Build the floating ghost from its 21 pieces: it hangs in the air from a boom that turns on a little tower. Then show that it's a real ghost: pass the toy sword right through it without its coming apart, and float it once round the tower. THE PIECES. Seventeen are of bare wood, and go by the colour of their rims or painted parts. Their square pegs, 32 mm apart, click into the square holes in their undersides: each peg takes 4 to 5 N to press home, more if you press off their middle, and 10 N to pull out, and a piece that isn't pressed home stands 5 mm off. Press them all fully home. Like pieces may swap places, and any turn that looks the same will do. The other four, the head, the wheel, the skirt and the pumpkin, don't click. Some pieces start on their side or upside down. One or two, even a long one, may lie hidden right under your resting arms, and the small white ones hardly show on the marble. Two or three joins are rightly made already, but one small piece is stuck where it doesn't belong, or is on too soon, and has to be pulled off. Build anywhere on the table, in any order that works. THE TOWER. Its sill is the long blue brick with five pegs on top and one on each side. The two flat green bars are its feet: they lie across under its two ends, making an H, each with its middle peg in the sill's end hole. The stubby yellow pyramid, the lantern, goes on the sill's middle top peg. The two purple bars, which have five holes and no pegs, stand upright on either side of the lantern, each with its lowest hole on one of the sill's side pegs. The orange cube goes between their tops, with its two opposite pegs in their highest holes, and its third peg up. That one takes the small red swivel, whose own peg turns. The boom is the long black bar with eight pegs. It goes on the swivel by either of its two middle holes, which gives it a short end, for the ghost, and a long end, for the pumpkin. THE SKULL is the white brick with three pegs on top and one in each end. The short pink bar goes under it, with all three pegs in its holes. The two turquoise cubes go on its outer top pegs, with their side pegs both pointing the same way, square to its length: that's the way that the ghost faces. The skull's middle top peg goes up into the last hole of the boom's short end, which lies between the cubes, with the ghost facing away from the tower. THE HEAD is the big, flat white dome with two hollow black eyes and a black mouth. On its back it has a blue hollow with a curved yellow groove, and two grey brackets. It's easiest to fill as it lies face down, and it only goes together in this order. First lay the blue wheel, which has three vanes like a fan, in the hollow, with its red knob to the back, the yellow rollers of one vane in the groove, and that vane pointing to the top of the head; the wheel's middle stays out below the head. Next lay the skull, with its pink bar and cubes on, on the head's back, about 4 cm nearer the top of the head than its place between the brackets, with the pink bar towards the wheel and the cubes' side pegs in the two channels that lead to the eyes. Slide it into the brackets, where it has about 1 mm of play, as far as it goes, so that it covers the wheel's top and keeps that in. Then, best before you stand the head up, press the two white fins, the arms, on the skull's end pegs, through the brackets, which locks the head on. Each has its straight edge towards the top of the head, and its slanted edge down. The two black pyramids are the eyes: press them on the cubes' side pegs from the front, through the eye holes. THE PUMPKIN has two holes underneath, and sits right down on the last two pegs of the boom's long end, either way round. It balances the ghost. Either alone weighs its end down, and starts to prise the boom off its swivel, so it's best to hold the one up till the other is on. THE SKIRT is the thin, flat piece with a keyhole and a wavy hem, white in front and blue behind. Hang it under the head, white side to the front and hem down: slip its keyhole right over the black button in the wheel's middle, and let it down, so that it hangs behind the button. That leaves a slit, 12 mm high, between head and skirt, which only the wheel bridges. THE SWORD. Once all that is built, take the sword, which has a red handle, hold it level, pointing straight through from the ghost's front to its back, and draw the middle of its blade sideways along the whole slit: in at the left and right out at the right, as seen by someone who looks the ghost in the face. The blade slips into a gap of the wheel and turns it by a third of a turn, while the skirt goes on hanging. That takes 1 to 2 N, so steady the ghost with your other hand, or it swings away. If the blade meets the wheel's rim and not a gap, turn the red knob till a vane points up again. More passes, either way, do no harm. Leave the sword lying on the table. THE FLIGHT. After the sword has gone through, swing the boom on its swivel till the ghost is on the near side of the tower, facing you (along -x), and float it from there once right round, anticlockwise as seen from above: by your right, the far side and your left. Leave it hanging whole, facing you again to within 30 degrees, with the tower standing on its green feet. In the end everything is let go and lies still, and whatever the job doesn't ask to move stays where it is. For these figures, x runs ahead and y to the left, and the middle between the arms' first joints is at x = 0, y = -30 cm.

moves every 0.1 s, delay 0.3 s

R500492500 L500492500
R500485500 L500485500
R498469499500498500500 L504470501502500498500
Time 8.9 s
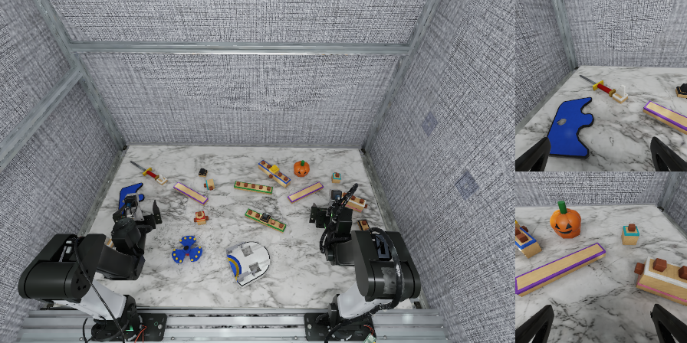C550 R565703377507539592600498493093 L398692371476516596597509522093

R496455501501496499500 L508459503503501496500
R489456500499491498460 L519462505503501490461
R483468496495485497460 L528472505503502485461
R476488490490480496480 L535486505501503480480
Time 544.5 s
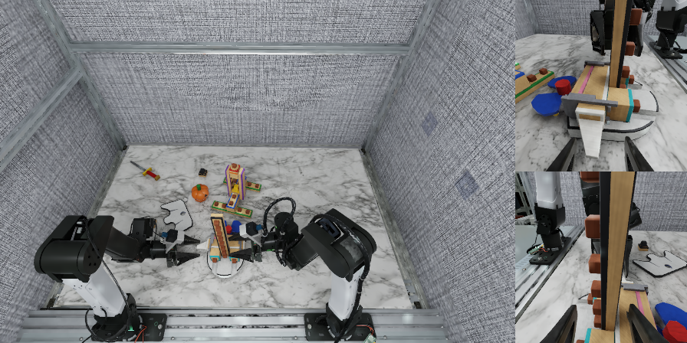C550 R479694332401511491491500600048 L453707336597520511511501401044

R501500501500500500460
R501500500500500500460
R501500500500500500473
R501500499500500500487
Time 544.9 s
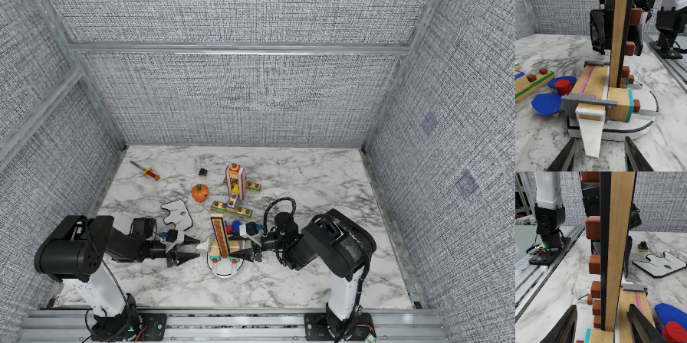C550 R479694332401511491491499600038 L453707336597520511511501401044

hold
hold
hold
hold
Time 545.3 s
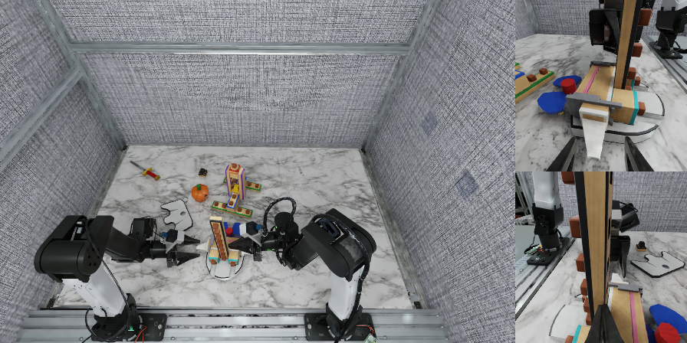C550 R479694333401511492492499600000 L453707336597520511511501401044

R501500498
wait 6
R500500499500499500540
R500499499500499500540
R500499500500500500533
R500499500500500500510
R500499500500500500505
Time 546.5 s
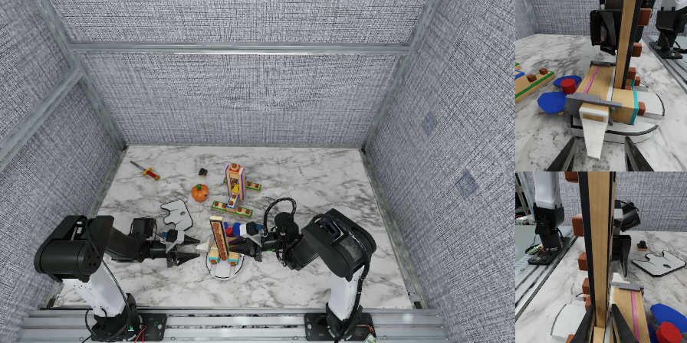C550 R479694332401511491491499600027 L453707336597520511511501401044

hold
hold
hold
hold
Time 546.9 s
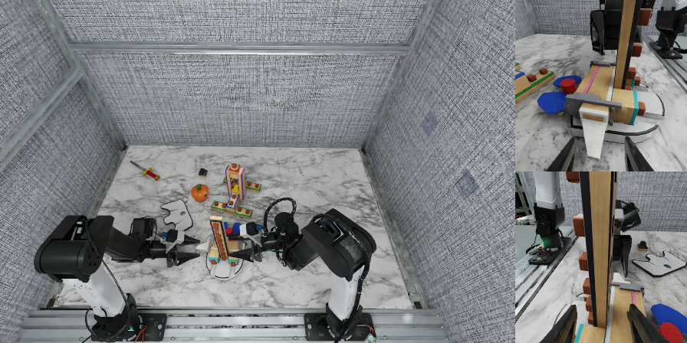C550 R479694332401511491491499600048 L453707336597520511511501401044

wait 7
R501501501
R503501501
R512500502
R521499502
R527498503
R525498502
R520500499
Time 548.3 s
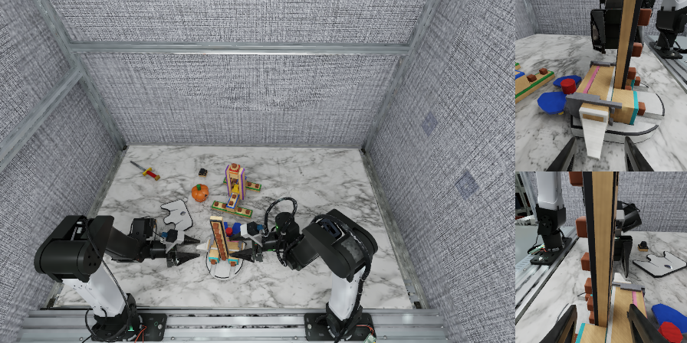C550 R480694332401511491491500600048 L453707336597520511511501401044

R516502498
R514504498
R510504498500499499500
R509503498
